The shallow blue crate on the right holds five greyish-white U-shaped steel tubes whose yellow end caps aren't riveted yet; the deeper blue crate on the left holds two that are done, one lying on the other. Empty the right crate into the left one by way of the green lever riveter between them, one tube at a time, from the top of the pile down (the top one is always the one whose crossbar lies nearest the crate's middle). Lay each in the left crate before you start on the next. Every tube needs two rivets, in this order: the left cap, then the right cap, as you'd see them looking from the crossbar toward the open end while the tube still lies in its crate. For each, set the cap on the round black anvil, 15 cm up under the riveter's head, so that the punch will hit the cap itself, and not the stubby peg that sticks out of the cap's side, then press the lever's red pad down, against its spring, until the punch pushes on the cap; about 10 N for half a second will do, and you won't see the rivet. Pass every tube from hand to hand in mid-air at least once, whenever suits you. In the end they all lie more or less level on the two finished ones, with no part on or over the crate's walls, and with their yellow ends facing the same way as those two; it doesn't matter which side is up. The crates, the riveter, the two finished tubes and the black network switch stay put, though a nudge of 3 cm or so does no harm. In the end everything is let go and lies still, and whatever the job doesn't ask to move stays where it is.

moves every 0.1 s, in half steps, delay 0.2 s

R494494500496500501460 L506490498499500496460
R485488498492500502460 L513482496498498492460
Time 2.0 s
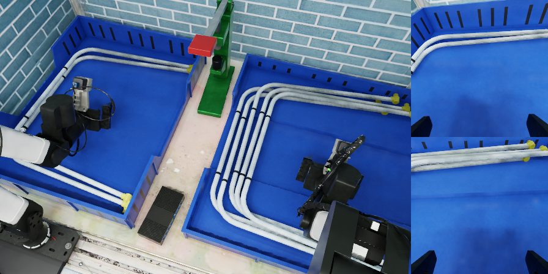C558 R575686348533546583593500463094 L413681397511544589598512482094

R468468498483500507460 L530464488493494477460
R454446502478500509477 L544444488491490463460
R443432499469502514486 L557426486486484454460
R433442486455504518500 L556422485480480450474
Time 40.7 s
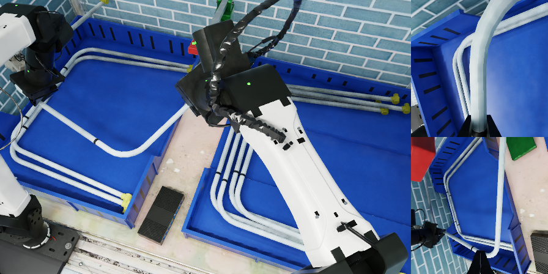C558 R487627357462572558556568453000 L383661381457590489555535576013

R480380582552514532500
R483380593551522536500
R483384587550518532500
R492382601551528536500
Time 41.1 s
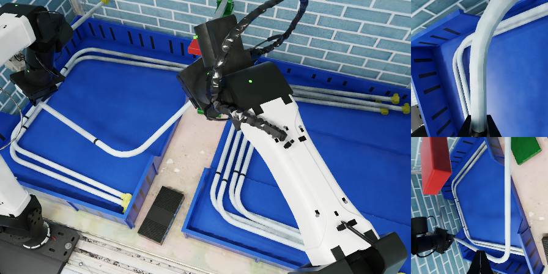C558 R487624360463568563548572450000 L383661381457590489555535576013

R489384592550522532500
R494376600551530534500
R490376587551522530500
R488378581551518528500
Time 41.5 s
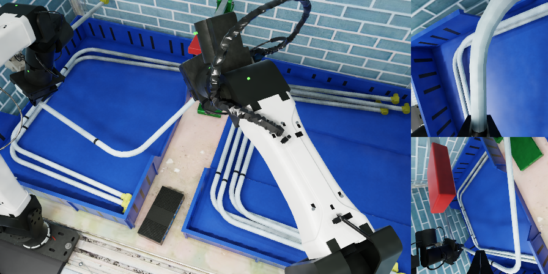C558 R489623364467566567539574446000 L383661381457590489555535576013

R492386582550520526500
R495388590550524524500
R496390594550526524500
R494392588549524522500
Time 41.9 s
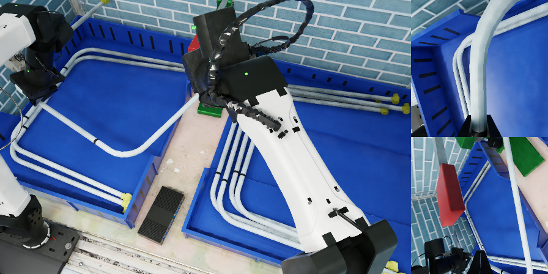C558 R490622368472564571533576444000 L383661381457590489555535576013

R494392580549520522500
R492392576548516520500
R492394574550516520500
R490396574550514518500
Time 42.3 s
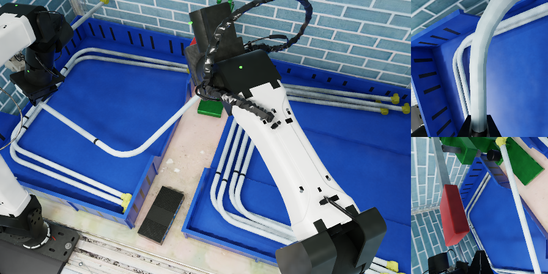C558 R492622373480564574527576441000 L383661381457590489555535576013

R492400574548514519500
R487398571548512519500
R483396566548508520500
R482394562548506520500
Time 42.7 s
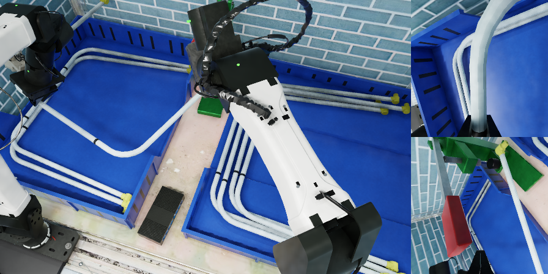C558 R494623375485564575525576441000 L383661381457590489555535576013

R481392560548504520500
R479392559548504520500
R479394559548504520500
R479400555546502519500
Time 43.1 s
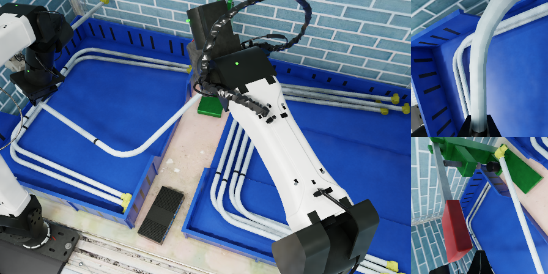C558 R494622376486564576525577440000 L383661381457590489555535576013

R481406554544502520500
R481406552543502518500
R481406552545502517500
R483406552545502517500
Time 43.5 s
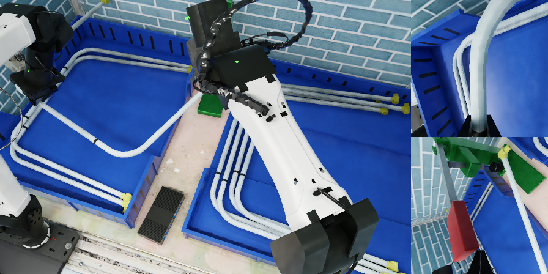C558 R494621377486563577524577441000 L383661381457590489555535576013

R483406552545502517500
R483406552545502517500
R479406526545502517500 L492488502499502498490
R475404500545502517500 L485478505497504499490
R480406502545502517500 L466474517
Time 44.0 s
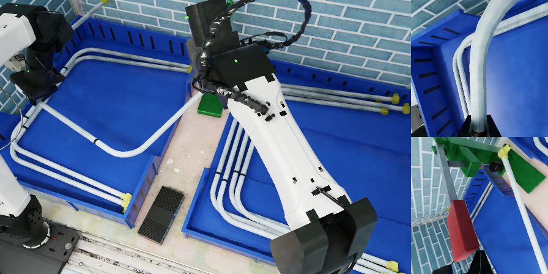C558 R494621377486563576524577441000 L383661381458590489555535576013

R484408503541502518500 L451478524498504501490
R490420509535500516500 L454490519
R491442511527500512500 L457498516
R488454510523498512500 L461500516498504501490
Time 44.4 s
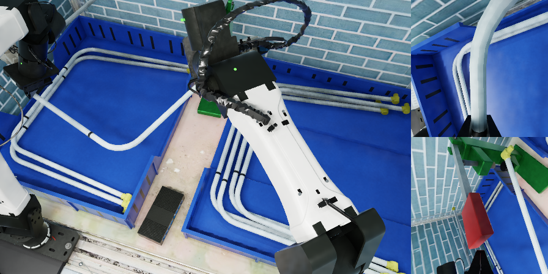C558 R492616376486555582521583448000 L380658384458591491555533576013

R490458507520498510500 L469500516
R490456514520498510500 L473504513503500501490
R492452521520498510500 L481508512
R492458528518498509500 L487512511
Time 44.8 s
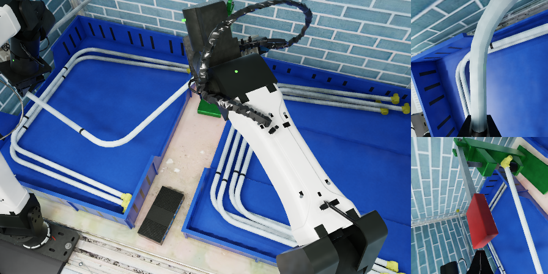C558 R492615376486553583520584449000 L376658386459590489556535575013

R495464531515498508500 L487514506
R494464535513498507500 L488516502
R491468538513496507500 L489518497
R492478536510496505500 L488516495
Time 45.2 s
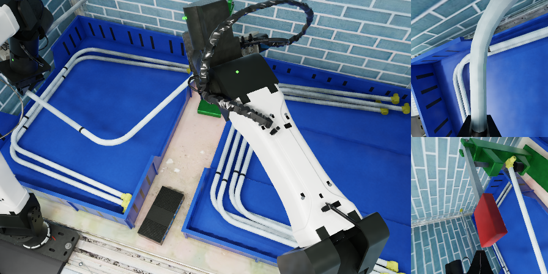C558 R492613377485550585519586452000 L375658387459591491556533576013

R492492536506496505500 L487516493
R491490538505496503500 L487514493
R491488537508496504500 L489514491497500503490
R492492528505496503500 L489508493
